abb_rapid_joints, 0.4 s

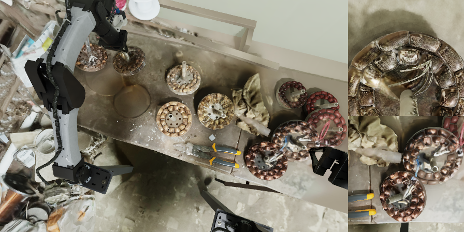R joints -13 77 99 -85 -6 -10, 272 -355 313, 46 1 -89, -2 -100 -2, 93. L joints 6 141 135 -78 12 -1, 502 327 91, 13 -20 -97, 9 -97 21, 16. Camera 145 -1 762, 23 7 -97, 31 -95 1
T_ROB_R: MoveAbsJ [-12.9,77.3,98.9,-85.1,-6.3,-10.3], vmax, fine, tool0;
T_ROB_R: g_MoveTo 93.2;
T_ROB_L: MoveAbsJ [6.1,140.6,135.3,-78.0,12.4,-0.9], vmax, fine, tool0;
T_ROB_L: g_MoveTo 16.2;

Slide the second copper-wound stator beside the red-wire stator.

T_ROB_L: MoveAbsJ [6.1,139.7,133.7,-76.8,12.5,-0.2], vmax, fine, tool0;
T_ROB_L: g_MoveTo 51.8;
